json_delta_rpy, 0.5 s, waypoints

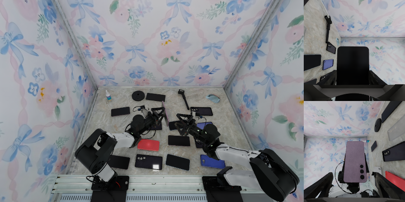R 285 -67 214, 62 78 1, 1 1 -100, 91. L 339 14 211, 64 -77 1, -1 0 100, 68. Camera -117 75 885, 63 0 -78, 0 -100 0

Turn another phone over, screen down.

{"right": {"position": {"x": 5.5, "y": 30.0, "z": -5.5}, "rotation": {"roll": -0.1, "pitch": -0.2, "yaw": -1.3}, "grip": 1.00}, "left": {"position": {"x": 0.1, "y": 0.0, "z": -1.9}, "rotation": {"roll": 0.2, "pitch": 0.3, "yaw": -0.1}, "grip": 0.30}}
